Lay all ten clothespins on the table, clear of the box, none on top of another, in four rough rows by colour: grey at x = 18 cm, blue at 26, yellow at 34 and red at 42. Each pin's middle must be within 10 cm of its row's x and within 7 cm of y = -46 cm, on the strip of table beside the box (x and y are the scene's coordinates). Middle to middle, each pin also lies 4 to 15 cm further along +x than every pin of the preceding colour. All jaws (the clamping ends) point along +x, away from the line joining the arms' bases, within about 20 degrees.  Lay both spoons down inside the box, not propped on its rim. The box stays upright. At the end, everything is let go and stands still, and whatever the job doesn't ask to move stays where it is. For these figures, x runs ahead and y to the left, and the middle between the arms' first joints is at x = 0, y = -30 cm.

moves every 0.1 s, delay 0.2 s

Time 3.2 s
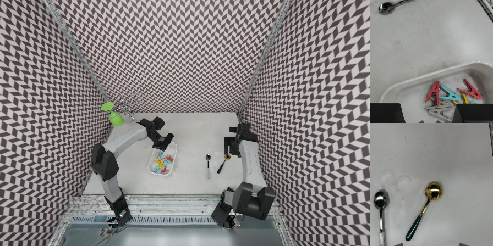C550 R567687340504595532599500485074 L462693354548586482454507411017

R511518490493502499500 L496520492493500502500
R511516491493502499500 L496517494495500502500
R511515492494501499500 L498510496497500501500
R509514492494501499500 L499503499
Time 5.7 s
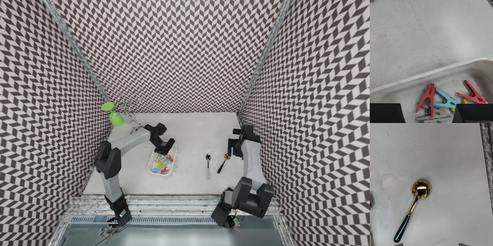C550 R573691338507596528598498481074 L462707353547585477454502411017

L502507496
L502508498
L501510498500500501500
L501507498
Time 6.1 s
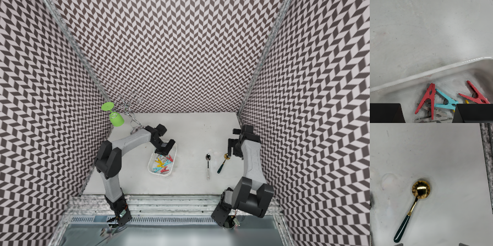C550 R573691338507596528598498481074 L462710353547585478454502411017

L500504497
L501501498
L501501498
L501501498
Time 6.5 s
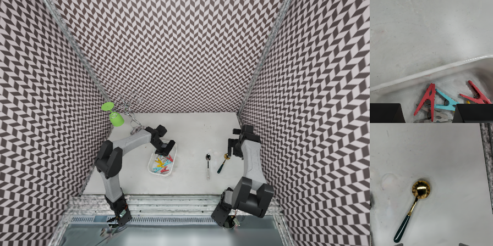C550 R573691338507596528598498481074 L462711352547585478454502411017

L501501498
L501501498
L501501498
L501501498
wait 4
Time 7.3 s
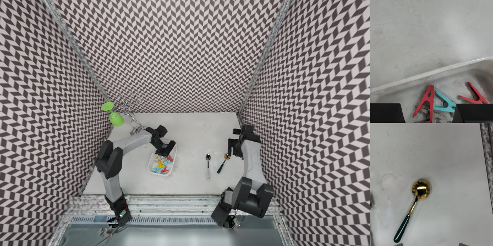C550 R573691338507596528598498481074 L463712352547585477454501411017

L500504501
L500507501499500501500
L500509500498500501500
L500509500
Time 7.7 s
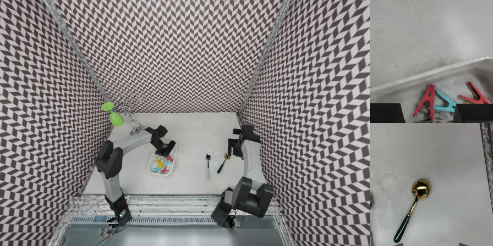C550 R573691338507596528598498481074 L463712352547586478454501411017

L500507500498500501500
L500505500
L500505501
L501502501
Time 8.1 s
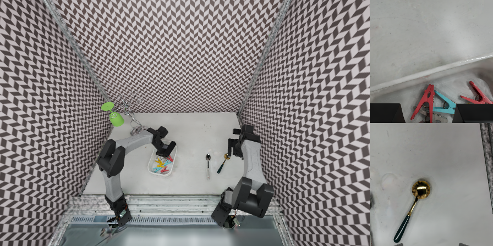C550 R573691338507596528598498481074 L462715352545586476454499411017

hold
L501499502
hold
hold
hold
L501499501
L501498501
L501498501
L501498501
L501498501
L501498501
L501499501
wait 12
L500499501500500500484
L500499501500500500484
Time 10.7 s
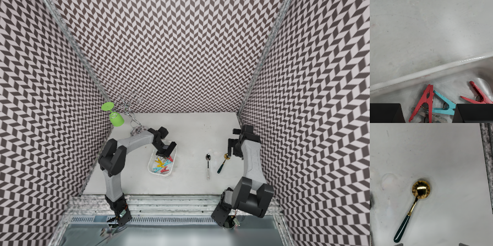C550 R573691338507596528598498481074 L462717352545586475455498411017

hold
hold
hold
hold
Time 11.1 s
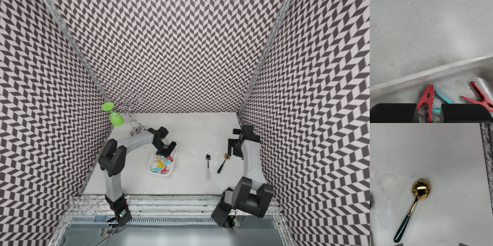C550 R573691338507596528598498481074 L463716352545586475455498411002

L500486500502500498499
L500471500505500496499
L499458499508500494499
L500445499511500492499
L499444499512500492499
L498451497511500493499
L498464497508500495499
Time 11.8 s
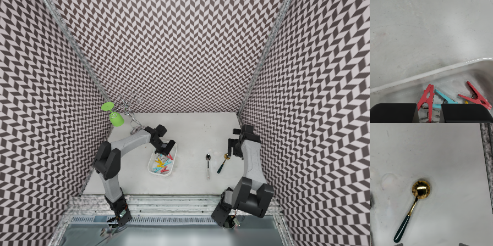C550 R573691338507596528598498481074 L463707352548585480455505411002

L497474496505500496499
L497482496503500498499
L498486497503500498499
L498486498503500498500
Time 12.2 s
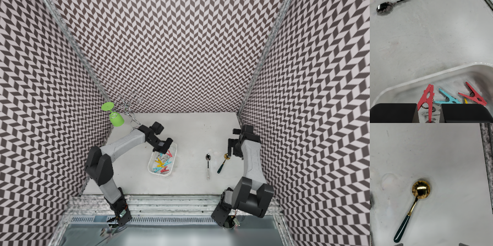C550 R573691338507596528598498481074 L462699352552584486455513412001

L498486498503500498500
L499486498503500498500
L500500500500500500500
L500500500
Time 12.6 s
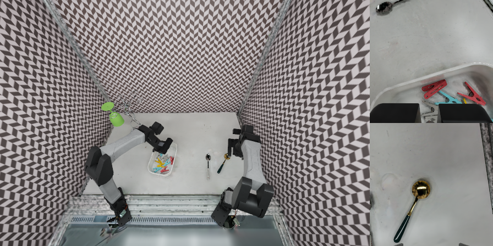C550 R573691338507596528598498481074 L462698352552584486455513412000

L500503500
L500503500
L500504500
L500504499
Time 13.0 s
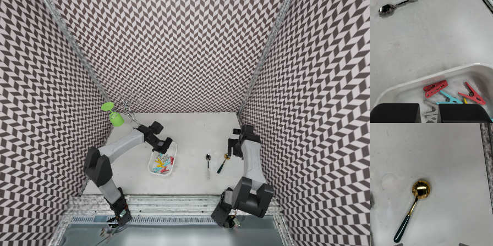C550 R573691338507596528598498481074 L462697352553584487455514412000

L500504500
L488508505499504507523
L476511510499508513523
L479511512501507511517
L476510512502510512500
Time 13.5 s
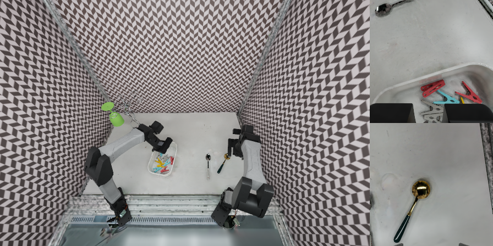C550 R573691338507596528598498481074 L461697351549585483453510412016

L474508506500512515500
L480507506501510512500
L482510506501511511500
L481510503499511511500
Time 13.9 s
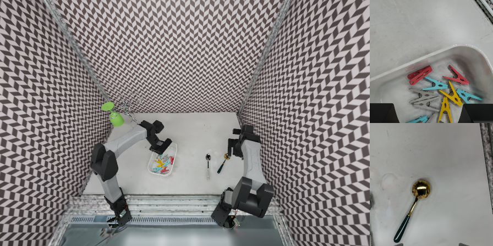C550 R573691338507596528598498481074 L455699351536590476444501417023

L483510502499509510500
L487511504501507507500
L488511503501505505500
L489512501500504504500
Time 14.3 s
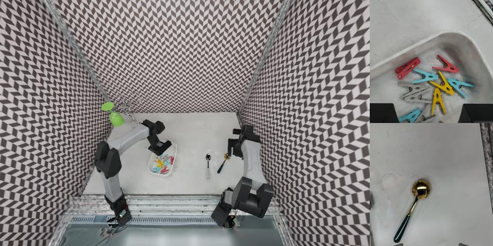C550 R573691338507596528598498481074 L451700351525592471436494423023

L490512500499503504500
L489513497498502504500
L488515494498501504500
L487517492497500504500
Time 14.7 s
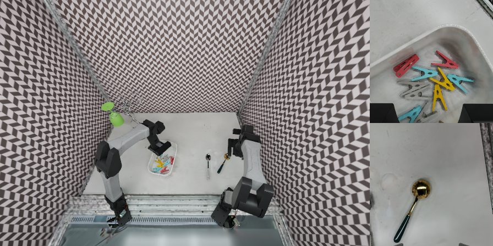C550 R573691338507596528598498481074 L450701352523593472433494426023

L488515493498500504500
L491511497
L491508498
L491507498
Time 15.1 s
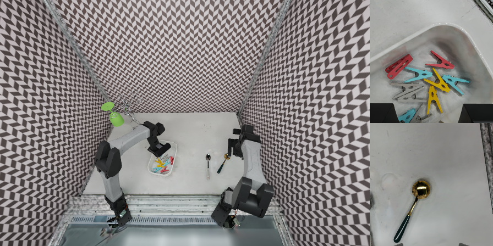C550 R573691338507596528598498481074 L449703350521593470433491426023

L492507498
L492507498
L493504499
L496501500
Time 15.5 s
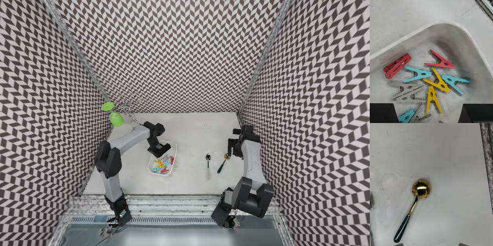C550 R573691338507596528598498481074 L448704350520593470433490426023

L498499501
hold
hold
L500498500
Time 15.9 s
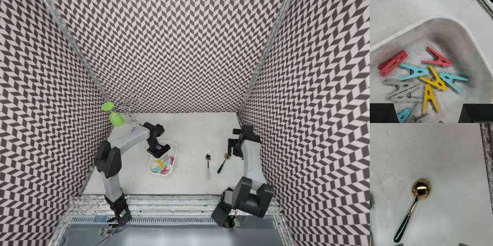C550 R573691338507596528598498481074 L447706350519593469433489426023

L500498500
L501498500
L501498500
L501498500
hold
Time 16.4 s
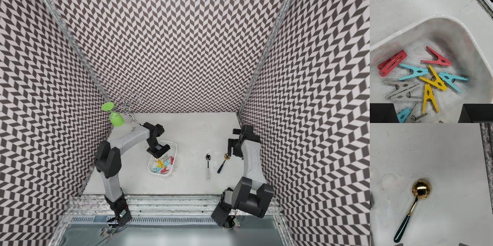C550 R573691338507596528598498481074 L447705350519593470433489426023

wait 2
L509500494500500497500
L518501488501500495500
L515501488500500496500
L516506485498500497500
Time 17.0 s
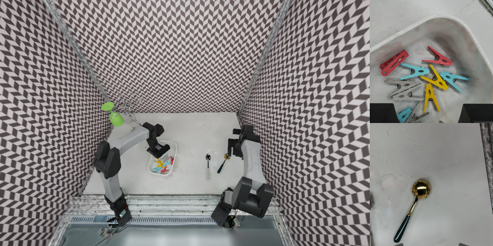C550 R573691338507596528598498481074 L447705350520594472433492426023

L515512486498500498500
L511511487497499499500
L508511488496499500500
L507512491
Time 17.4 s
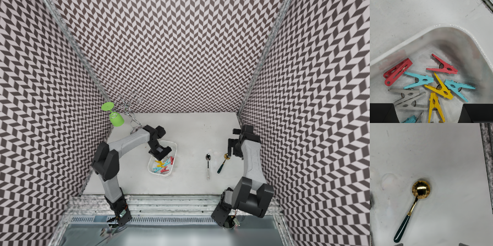C550 R573691338507596528598498481074 L451707348523594473432495426023

L506513492
L505513491497500501500
L504512492497500502500
L503513493497500502500
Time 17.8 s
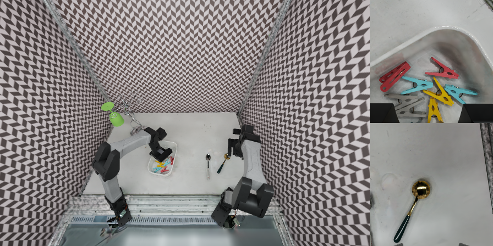C550 R573691338507596528598498481074 L451710347523594474433495426023

L501515494496500503500
L500516494496500503500
L500515494496500503500
L500514494496500503500
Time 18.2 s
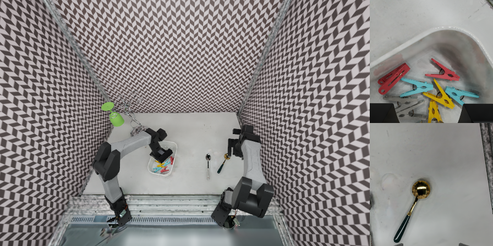C550 R573691338507596528598498481074 L452711347523594474433496426023

L500513494496500503500
L500512495496500503500
L500511495496500503500
L500508496497500502500
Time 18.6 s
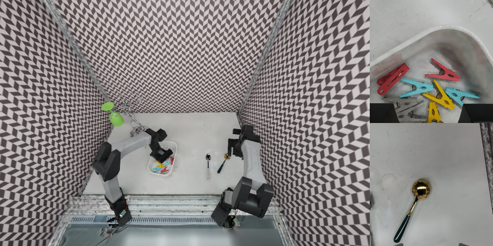C550 R573691338507596528598498481074 L452712347523594473433495426023

L500503498
L500501499
hold
hold
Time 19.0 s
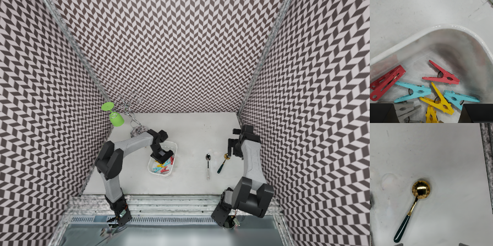C550 R573691338507596528598498481074 L452715346521593471433492426023

L500504499499501501500
L500506499
L500508500499501502500
L500508500
L500509501499500501500
L500507501
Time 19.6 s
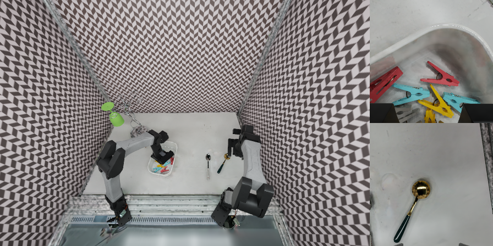C550 R573691338507596528598498481074 L452717345519593469433489426023

L500506501
L500503502
L500502502
L500501502
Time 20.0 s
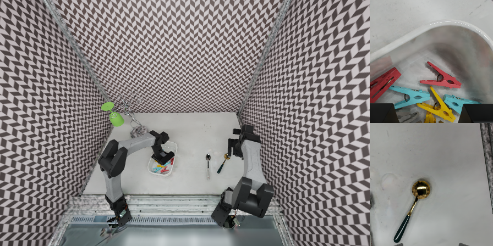C550 R573691338507596528598498481074 L452719345518593468433488427023

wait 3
L499500501500500500477
L499500501500500500477
L499500501500500501486
L499500501500500501486
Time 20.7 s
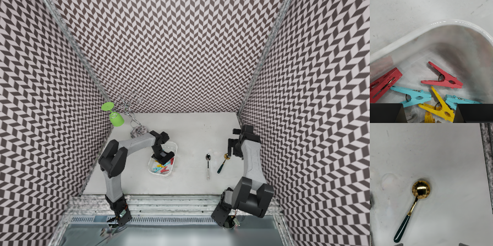C550 R573691338507596528598498481074 L452719345519593468433488427015

L499500501500500500486
L500486501503500498490
L500472502506500496490
L501458502509500494490
L501445502513500491490
L501443502514500490490
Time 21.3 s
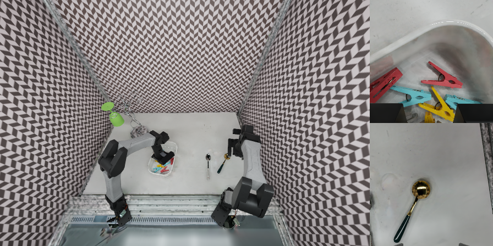C550 R573691338507596528598498481074 L452718345519593469433489426014

L499448500512500491490
L498462498508500494490
L499471498507500495490
L500478500505500496490
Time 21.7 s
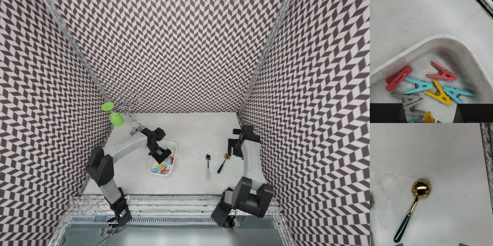C550 R573691338507596528598498481074 L452704345526594479433503426014

L499481499504500497490
L500484500504500497490
L500484500504500497490
L500484500504500497490
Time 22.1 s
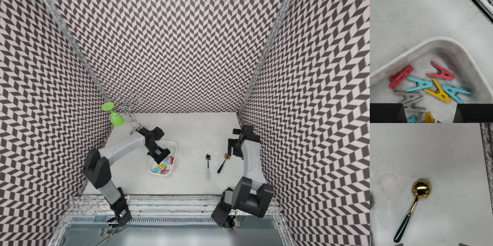C550 R573691338507596528598498481074 L452701345527594481433505426014

L500484500504500497490
L500487500503500498490
L500493500
L501497501
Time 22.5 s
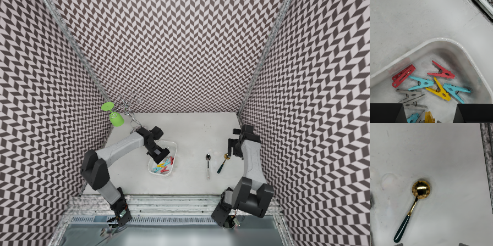C550 R573691338507596528598498481074 L452699345529594483433507426014

L501498502
L501498502
L501498502
L502498502
L501498502
hold
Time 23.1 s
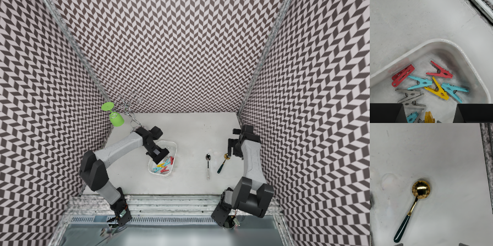C550 R573691338507596528598498481074 L451698344529594483433507426014

hold
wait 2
L505490507501494502490
L511479513501487504490
L520479517501480505490
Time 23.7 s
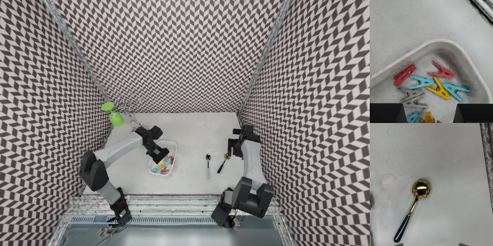C550 R573691338507596528598498481074 L451697345529594484433508426014

L525490513499476506490
L524502507496473507490
L523507506495471507490
L523509507495470506490
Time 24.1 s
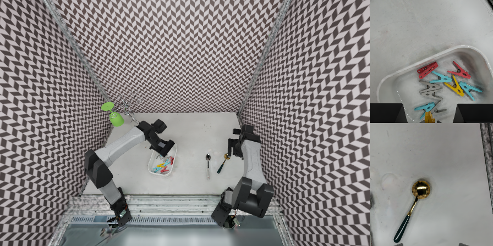C550 R573691338507596528598498481074 L458687351530595494447511416014

L523510507496470505490
L522511506496470504490
L522512506496471504490
L522513506497471503490
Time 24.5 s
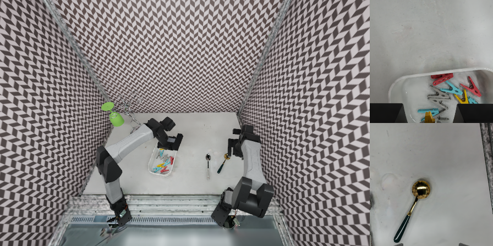C550 R573691338507596528598498481074 L466686354528596501471509405014

L522515505497471503490
L522516505497471503490
L523516506497471502490
L521518506497471501490
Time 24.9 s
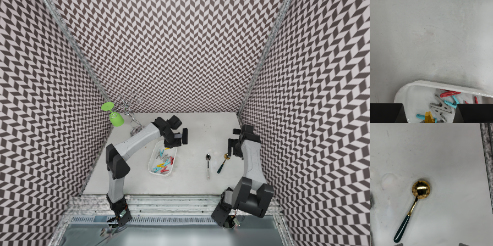C550 R573691338507596528598498481074 L474686357527596508499508400014

L521519505498471501490
L522520506498471500490
L525521507499471499490
L524523506499471498490
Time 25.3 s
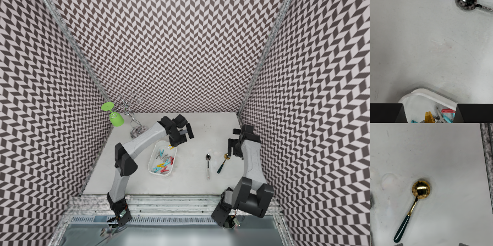C550 R573691338507596528598498481074 L480687360525596515526509404014

L523524506499471498490
L523525506499472497490
L524526507499472497490
L524527506499472496490
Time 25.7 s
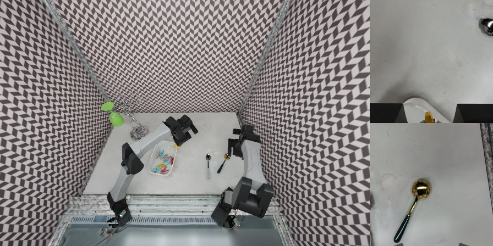C550 R573691338507596528598498481074 L487690362522595523552508415014

L524529506500472496490
L524530506500473495490
L524530506500473495490
L524531506500473494490
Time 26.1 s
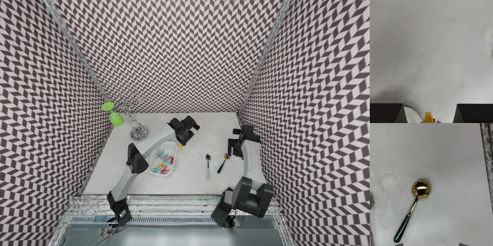C550 R573691338507596528598498481074 L493694364520593531574506433014

L524532507500473494490
L525534506500473493490
L525536507500473493490
L525538506500474493490
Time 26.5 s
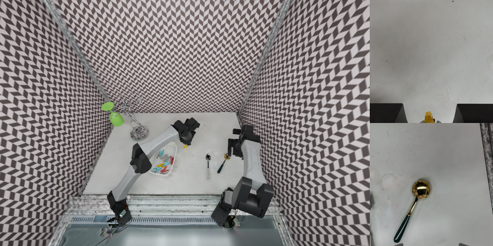C550 R573691338507596528598498481074 L500699367518591538589501454014

L524539506500475493490
L518533503500482495490
L511533500499486498490
L507533497498490499490
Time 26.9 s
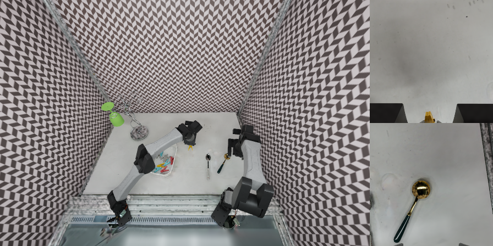C550 R573691338507596528598498481074 L506706370516588544597494478014

L503538495497491501490
L500542492495493504490
L499538491496495504490
L500535492496496503490
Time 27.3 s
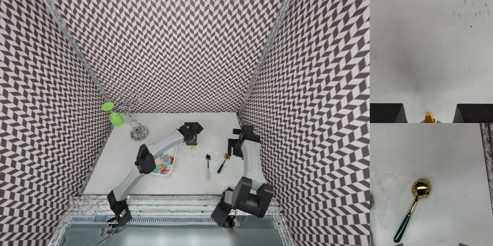C550 R573691338507596528598498481074 L509708371515587548599489488014

L499536491496498503490
L500534491496498503490
L499531490496499503490
L501525491497500501490
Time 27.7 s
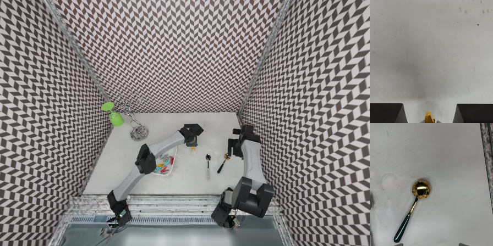C550 R573691338507596528598498481074 L509713371514587548599489493014

L501522489497501501490
L500517489497501501490
L501511490
L502507491
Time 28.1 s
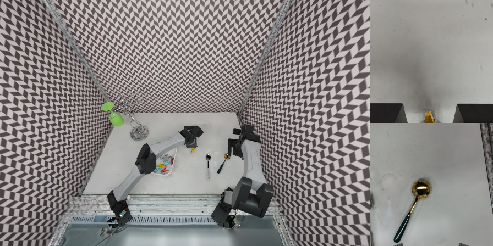C550 R573691338507596528598498481074 L509717371513587547599489494014

L502506491
L503504491
L503504491
L502502492
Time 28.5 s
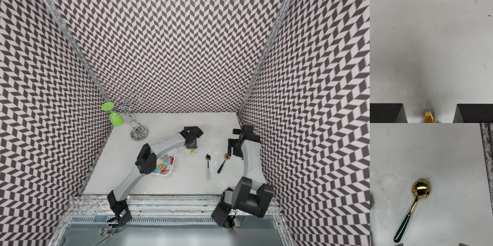C550 R573691338507596528598498481074 L509719370512588547599489494014

L502502494
L501501496
hold
hold
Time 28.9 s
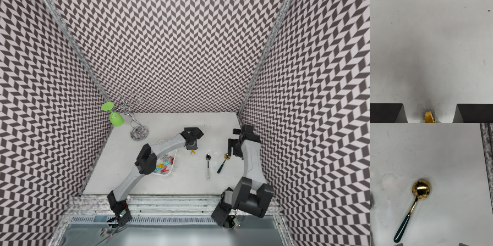C550 R573691338507596528598498481074 L509719369512588546599489493014

hold
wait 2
L500500500500500500514
L500500500500500500514
L500500501500500500513
